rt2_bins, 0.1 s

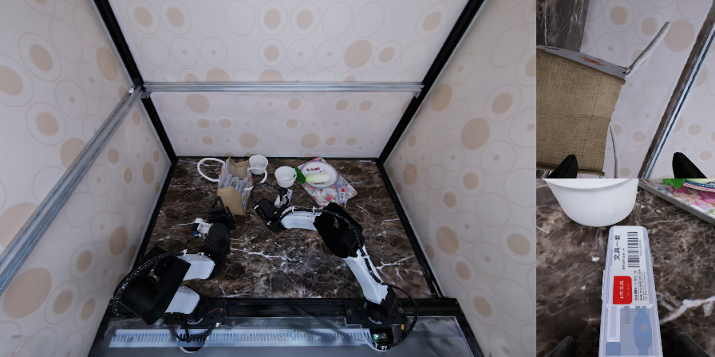R 421 -7 15, 75 -27 -60, -33 -94 1, 74. L 335 236 169, 99 12 -5, 1 29 96, 66. Camera -132 73 892, 64 -1 -77, -1 -100 1

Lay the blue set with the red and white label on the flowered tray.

0 128 128 128 128 128 128 56 128 128 128 128 128 128 77
